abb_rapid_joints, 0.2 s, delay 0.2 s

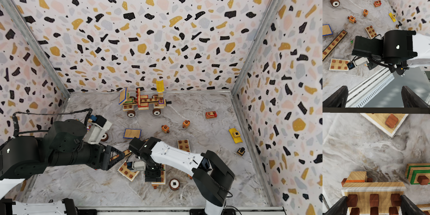R joints 55 100 73 -63 0 -34, 176 -50 75, 1 1 -100, 100 -1 1, 77. L joints -59 69 99 -76 2 -38, 136 64 368, 35 -61 -71, -45 -77 44, 77. Camera -118 -107 907, 63 2 -77, 0 -100 -3
T_ROB_R: MoveAbsJ [55.0,99.9,73.0,-63.4,-0.3,-34.1], vmax, fine, tool0;
T_ROB_R: g_MoveTo 76.8;
T_ROB_L: MoveAbsJ [-58.8,68.5,98.8,-75.6,1.7,-38.4], vmax, fine, tool0;
T_ROB_L: g_MoveTo 76.9;

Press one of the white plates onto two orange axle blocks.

T_ROB_R: MoveAbsJ [43.8,86.2,72.1,-74.7,-0.7,-42.8], vmax, fine, tool0;
T_ROB_R: g_MoveTo 35.8;
T_ROB_L: g_MoveTo 77.9;
